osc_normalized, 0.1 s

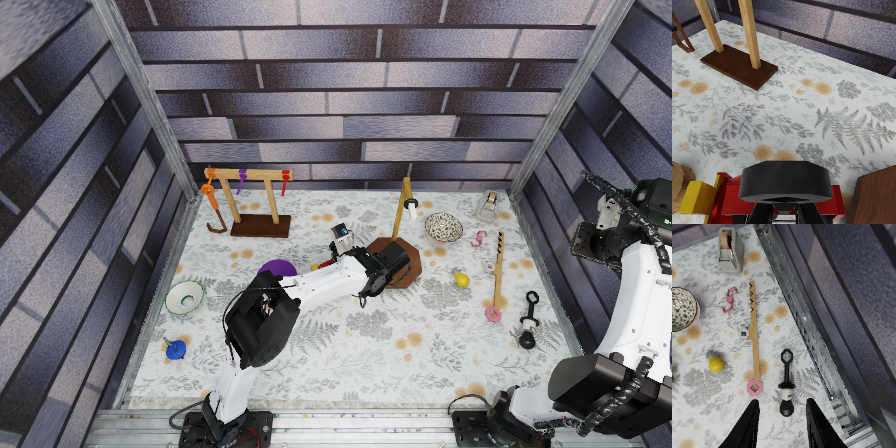R 290 -467 300, 49 -22 -84, -40 -91 0, 35. L 383 57 140, 75 43 -50, 50 -87 0, 16. Camera -120 59 893, 63 0 -78, 0 -100 0

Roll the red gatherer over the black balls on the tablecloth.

[0.000, 0.000, 0.000, 0.000, 0.000, 0.000, 0.25, 0.029, 0.002, -0.020, -0.011, -0.020, 0.042, 1.00]
